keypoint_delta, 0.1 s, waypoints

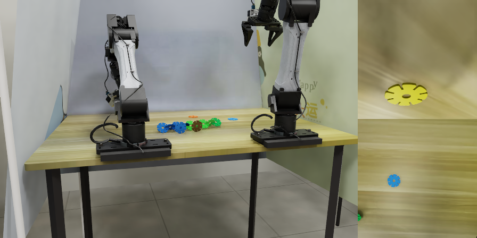R 299 -40 1193, -10 90 42, 97 0 24, 94. L -180 218 1211, 35 93 -14, 53 -8 84, 55. Camera 262, 0 21 98, 100 0 0

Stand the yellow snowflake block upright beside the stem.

R500500500496500499504500501 L503516498496507478492489470
